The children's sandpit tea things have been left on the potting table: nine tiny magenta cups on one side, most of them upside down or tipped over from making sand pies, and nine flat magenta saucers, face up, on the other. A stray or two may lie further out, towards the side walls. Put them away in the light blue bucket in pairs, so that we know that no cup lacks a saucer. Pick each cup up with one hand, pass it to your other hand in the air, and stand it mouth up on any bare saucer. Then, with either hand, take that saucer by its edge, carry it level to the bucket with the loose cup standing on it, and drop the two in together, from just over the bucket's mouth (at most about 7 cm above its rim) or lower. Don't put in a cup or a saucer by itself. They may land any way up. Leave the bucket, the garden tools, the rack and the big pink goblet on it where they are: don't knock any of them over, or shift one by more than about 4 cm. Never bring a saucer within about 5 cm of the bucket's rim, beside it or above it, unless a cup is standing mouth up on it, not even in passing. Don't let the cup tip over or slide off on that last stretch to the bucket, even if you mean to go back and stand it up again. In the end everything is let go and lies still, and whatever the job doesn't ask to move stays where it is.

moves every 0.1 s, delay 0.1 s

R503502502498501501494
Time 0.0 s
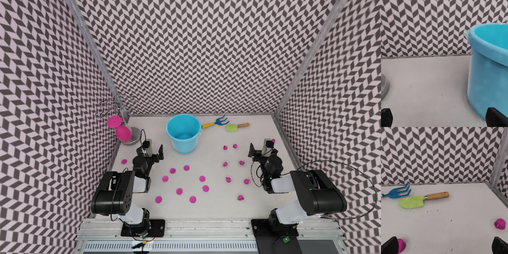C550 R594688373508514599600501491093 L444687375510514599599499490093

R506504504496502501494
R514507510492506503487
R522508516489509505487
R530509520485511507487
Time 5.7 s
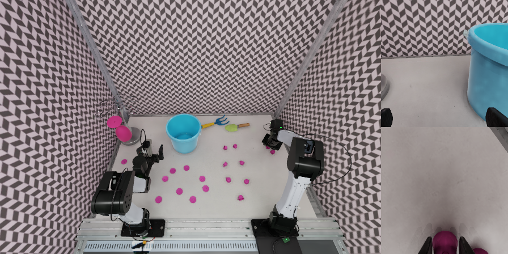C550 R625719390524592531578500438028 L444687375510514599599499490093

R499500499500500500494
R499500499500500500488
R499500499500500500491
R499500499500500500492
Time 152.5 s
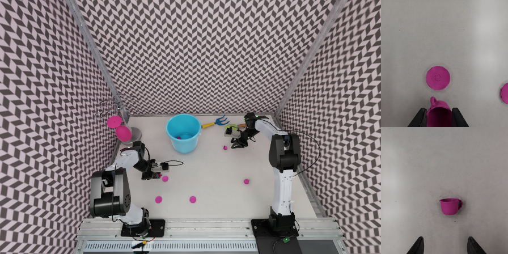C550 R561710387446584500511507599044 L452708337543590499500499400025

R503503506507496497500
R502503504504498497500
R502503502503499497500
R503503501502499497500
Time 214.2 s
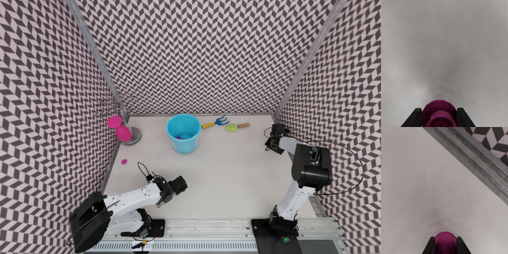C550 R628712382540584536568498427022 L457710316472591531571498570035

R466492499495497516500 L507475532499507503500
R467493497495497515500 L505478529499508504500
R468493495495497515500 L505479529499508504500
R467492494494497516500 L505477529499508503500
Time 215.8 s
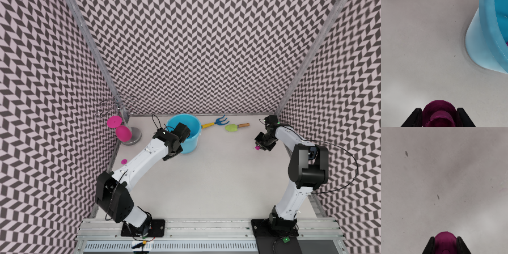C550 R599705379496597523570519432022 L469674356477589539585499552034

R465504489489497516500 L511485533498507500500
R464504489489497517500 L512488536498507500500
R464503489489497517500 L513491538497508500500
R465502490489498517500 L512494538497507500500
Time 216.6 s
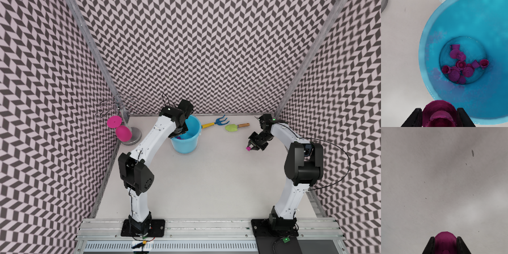C550 R583703377471595511568528433022 L477664382482589541592500540034

R458498487487497520500 L512512536498506499500
R454497487486497522500 L511512530499505499500
R452497486486497523500 L509513523499504499500
R452496485485497523500 L505511513498503499518
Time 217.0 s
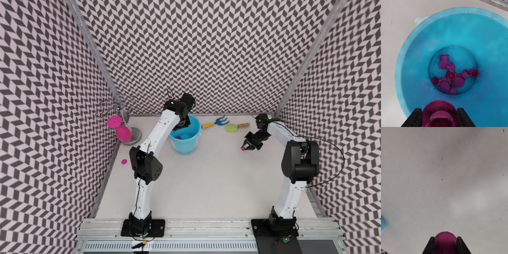C550 R573702376457590504566534433022 L480665390484590541594501535034

R452494484485497523500 L503507509499501499518
R453493485485497524500 L502507508500500498512
R453492485485497524500 L502508507
R453492486485497524500 L505506504501499496500
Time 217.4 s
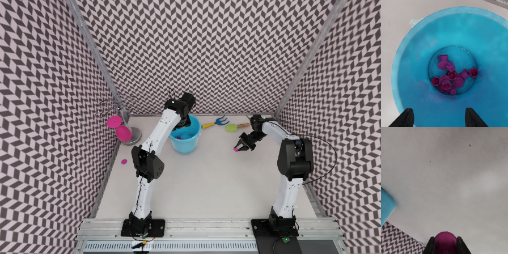C550 R561701373442581495562540432022 L480665391484590541594501534051

R453491486485497524500 L508504500502498494500
R453490486484498524500 L515499489504495489500
R454489486484498524500 L523488481509492483500
R454488487484498524500 L530478475515489477500
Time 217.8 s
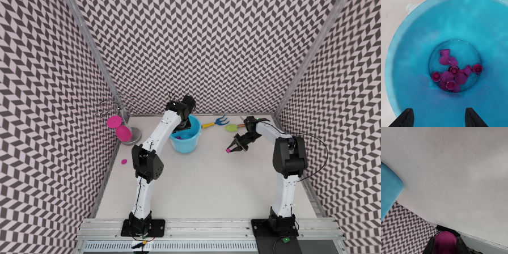C550 R549700371429569486557545431022 L480670387485592536593500537051

R455487487484498524500 L539475474518487473500
R455487488484498524500 L542483477519486471500
R456486488484498524500 L542492482518485470500
R456486489483498524500 L541501483517485470500
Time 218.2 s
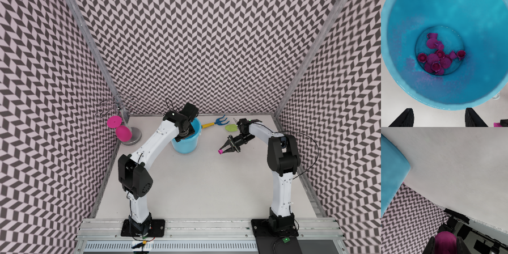C550 R537698368419554478552549430022 L489667374499588547587477545051

R457486490483498524500 L542502485518484470500
R460486491484499523500 L542502486519484469500
R464486492485499522500 L541500487520483469500
R476487495487500517500 L529494497517486476500
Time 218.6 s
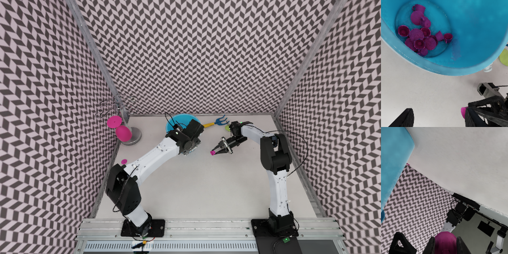C550 R526696365412538470546551427022 L499675363512582556574455550051

R482490497489501514500 L528494499517485476500
R487491499490501511500 L529496497518485474500
R489493498491501510500 L522497496515487479500
R491495497491501508500 L525498494515488477500
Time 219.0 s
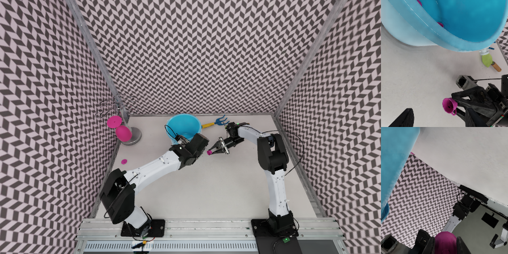C550 R522694365410531469543552426022 L506680358518574565561440552051

R493496498491501507500 L526496498517486475500
R494498498491501506500 L519497498514488478500
R495498497491500506500 L520498498514489477500
R495498497491500505500 L518495503514489476500
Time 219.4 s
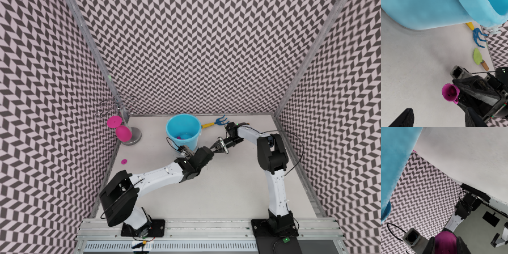C550 R522694365409529469542552425022 L512684355523564573547427550051

R496498497493500505500 L516498502513489477500
R497495497495500504500 L516499503512491478500
R498494499498500503500 L513500507511491479500
R499496500 L509501508510492481500
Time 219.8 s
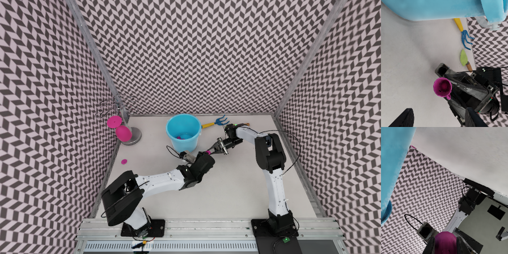C550 R521694365408523468540548422022 L515687354526554580531417546051

L509500507509494482500
L509497505508495484500
R500502500 L507496505507496485500
R500502500 L505497506506497486500
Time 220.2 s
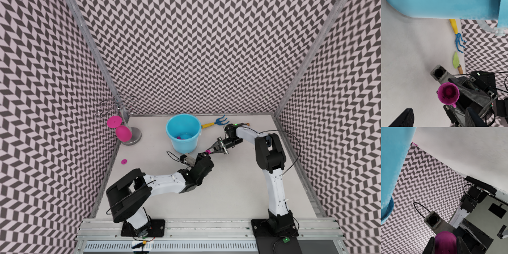C550 R521693365408522468539548422022 L516689356528547584520412543051

L503499507505497487500
L503499506504498489500
L503497504504499491500
L502496503503499493500
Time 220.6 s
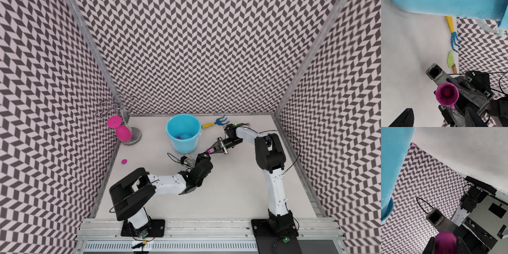C550 R521693365408522468539548422022 L517690356530543585514410540051

L501497502502499494500
L501498502502499495500
L501499502501499495500
L501499502501499496500
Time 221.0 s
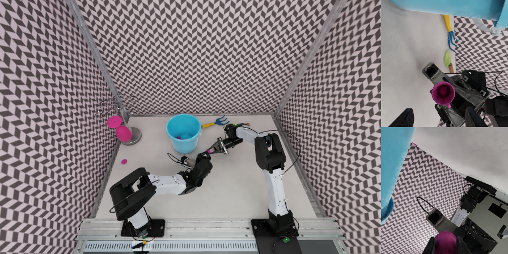C550 R520693365408522468539548422022 L517689357531541586511409539051

hold
hold
hold
hold
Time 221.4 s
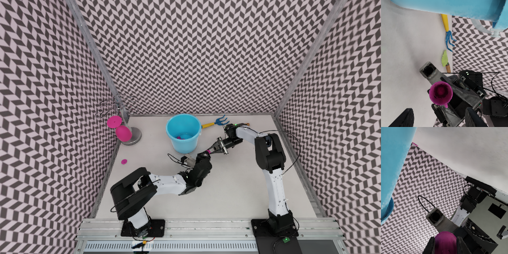C550 R520693365408522468539549422022 L518689357532539587508408538051

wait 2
L499503504
L499504509
L500505512500499501500
L503502511
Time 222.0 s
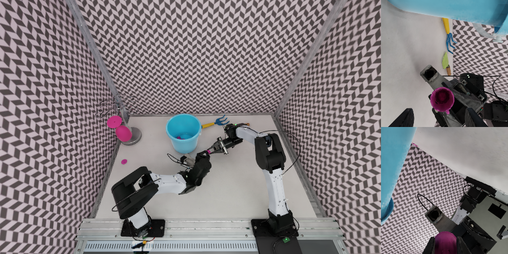C550 R520693365408523468539549422022 L516691359529540587508409540051

L507498510
L509493511503501498500
L510491512503501498500
L510491510503502499500
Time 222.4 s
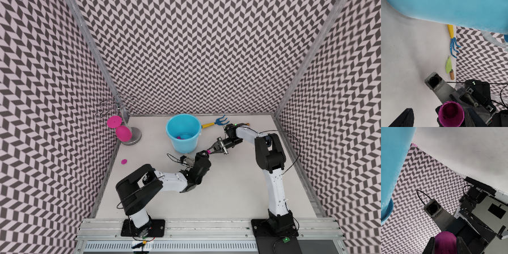C550 R520693365408523468539549422022 L516694362528541587508409540051

L509491508503502499500
L508491507503502499500
L508491505502502499500
L507491505
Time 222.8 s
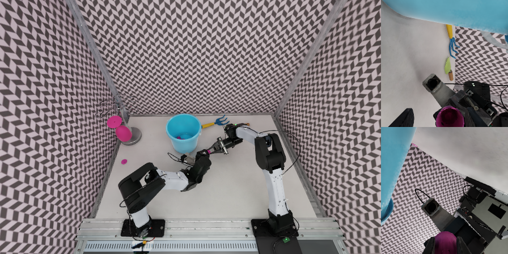C550 R520693365408523468539549422022 L516694363528541587508409540051

L507490504502502499494
L507491504502502500494
L507491503502502500487
L507491503502502500487
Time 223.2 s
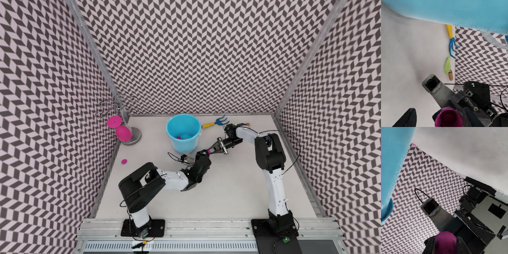C550 R521693365408523468539548422022 L517693363529540587508408540042

L505492502502501500490
L503496501
L502498500
hold
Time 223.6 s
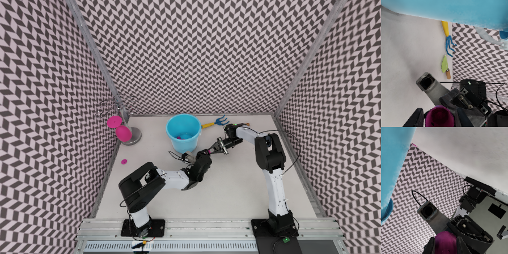C550 R521693365408523468539548422022 L518692364530539587508408538032

hold
L500500499500500500494
L500501500500500500494
L500501500500500500489
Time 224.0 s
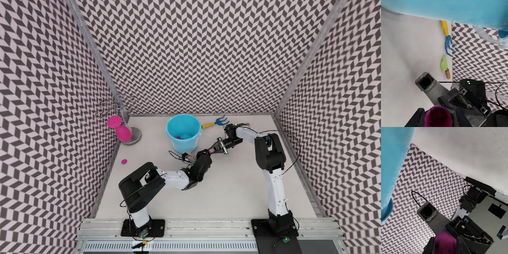C550 R521693365408523468539548422022 L518692364530539587509408538027

L500499500500500499491
L500499500500500499493
L500499500500500499494
L500499500500500499494
L500499500500500499504
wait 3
R500500500500500500515
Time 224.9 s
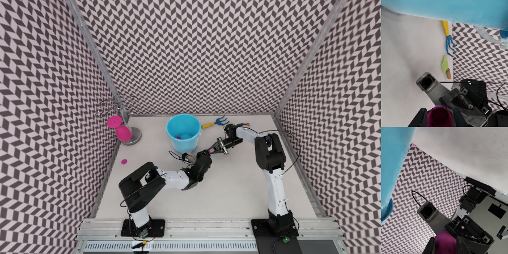C550 R521693365408523468539548422022 L518692364530539587509408538025

R500500500500500500515
R500500500500500500510
hold
hold
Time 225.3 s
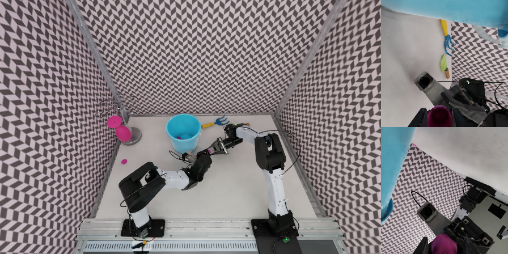C550 R521693365408523468539548422036 L518691364530538587508408538025

hold
R503499501 L498502498
R506498502 L496502498
R511497504 L494503497
R516496508 L491504496
R519498508 L481503494499500503500
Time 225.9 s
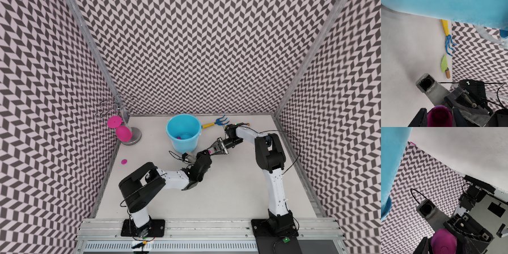C550 R521692364408522467540549422036 L518693364530539587508408539025

R522501506 L473499492498500504500
R518501495 L462498494496500507500
R512501486 L456501495494501510500
R509500480 L453508494492502514500
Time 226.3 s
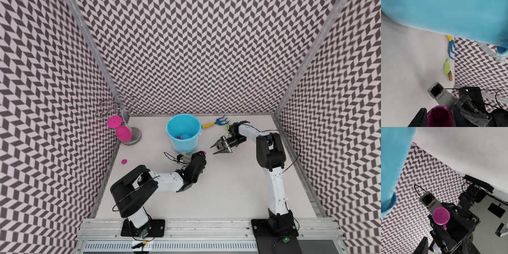C550 R526693364408522467540547421036 L508691363528542586509409541025

R509494479 L452515493491503516500
R509485483507500501500 L454518491490504518500
R509483485509500502500 L454518491489505518500
R508486489508501502500 L454517491488505518500
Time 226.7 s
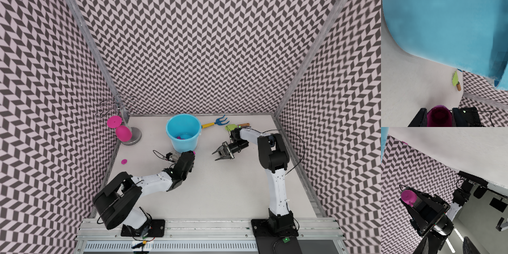C550 R528693355409522465541543420036 L493692363522550583519414547025

R507491493507501502500 L453517491488505518500
R507492496506501501500 L454519490488505518500
R506492500506501501500 L454521489487506518500
R505491503506501501500 L454520488487506518500
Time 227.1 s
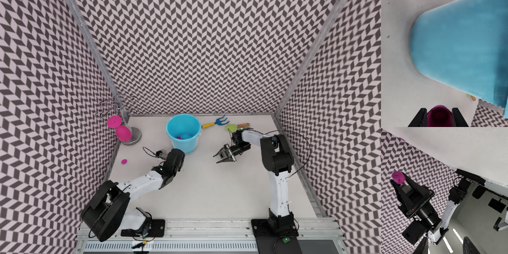C550 R529693352409522465541544420036 L478694363515560579530421554025

R504491504506501501500 L454518489487506517500
R504492504506501501500 L455517488487507517500
R504492504506501501500 L455517488487507517500
R504492504505501501500 L457515489488507517500
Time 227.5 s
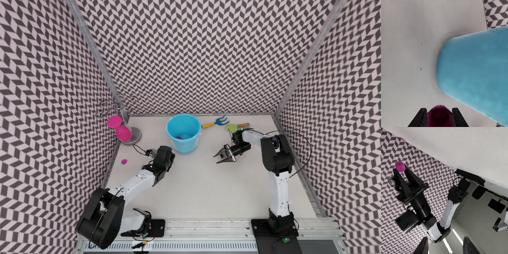C550 R529693352409522466541545420036 L463698362507569572541432562025

R504493504505501501500 L458512491488507516500
R502496503503500501500 L458509493489507516500
R501499501 L458505495489507515500
L458505496490507515500
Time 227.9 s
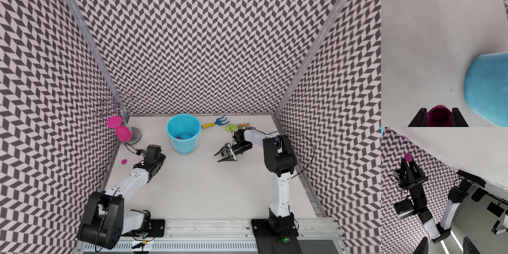C550 R530691353408523467540549422036 L448701361498577564550445567025

L458507496489507515500
L458510495488507515500
L458510495488507515500
L457508496488507515500
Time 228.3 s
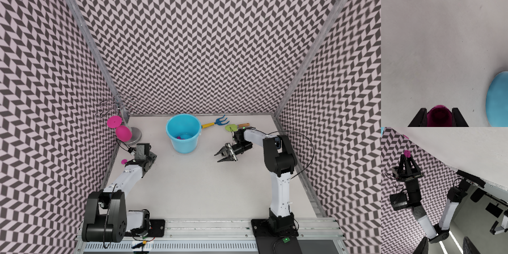C550 R530690353408523467540550423036 L433703361488581557557458571025

L458507496489507515500
R500502500 L457506497488507515500
R500502500 L456506497488507515500
R500502500 L455506497488506515500
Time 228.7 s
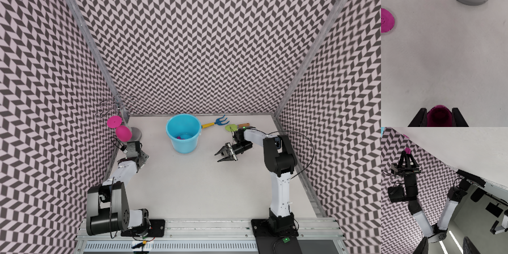C550 R530690353408523467540549423036 L420705361480584550563472572025

R500503500 L456506497489505515500
R500503500 L461506496490505514500
R500503500 L466504497491504512500
R500502500 L470502499492504511500
